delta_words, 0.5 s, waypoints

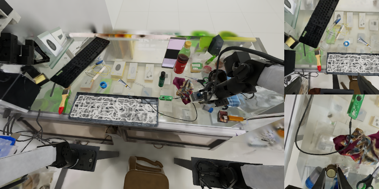R 249 490 214, -33 94 9, -20 -16 97, 18. L -347 246 255, 2 88 47, 100 2 -8, 92. Camera 555, -4 89 45, 100 4 0

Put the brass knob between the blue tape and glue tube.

R left 2 up 12 away 3 tipaway 2 tipleft 1 close 13 L right 0 tipaway 0
